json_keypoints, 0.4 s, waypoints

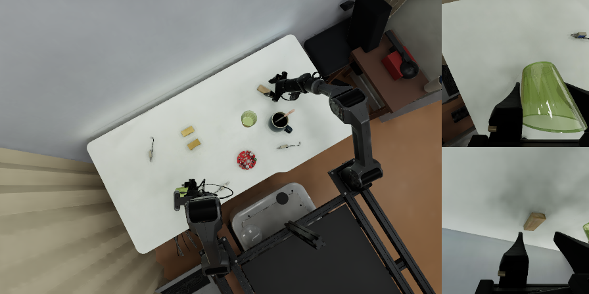R 508 -264 53, 44 37 -82, -64 77 0, 62. L 276 319 60, 37 42 -83, 86 -48 14, 69. Camera 225 162 1258, 13 -7 -99, -50 -87 0
{"right": {"points": [454.9, -308.6, 150.6, 534.3, -296.2, 52.5, 482.0, -232.8, 52.6]}, "left": {"points": [231.1, 268.3, 159.4, 313.9, 297.2, 66.2, 237.2, 339.9, 53.5]}}

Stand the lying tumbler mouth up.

{"right": {"points": [454.8, -308.7, 150.7, 534.2, -296.4, 52.5, 482.0, -232.9, 52.7]}, "left": {"points": [261.5, 283.4, 184.8, 312.8, 277.0, 73.9, 267.6, 287.9, 62.6]}}
